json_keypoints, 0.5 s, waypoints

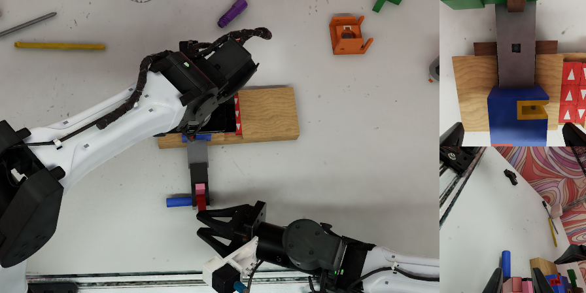R 113 -10 99, 32 90 -29, 68 0 73, 30. L 303 8 72, 24 1 -97, 4 -100 0, 91. Camera 0 0 854, 31 -5 -95, -3 -100 4
{"right": {"points": [75.1, -118.1, 134.3, 96.3, -9.8, 81.0, 130.0, -9.8, 117.4]}, "left": {"points": [274.6, 6.8, 188.2, 305.4, -47.7, 71.6, 300.7, 63.6, 71.6]}}

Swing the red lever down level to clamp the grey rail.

{"right": {"points": [52.7, -114.2, 158.7, 95.6, -32.1, 78.5, 131.6, -32.3, 113.1]}, "left": {"points": [274.5, 6.7, 188.0, 305.2, -47.7, 71.3, 300.6, 63.8, 71.5]}}
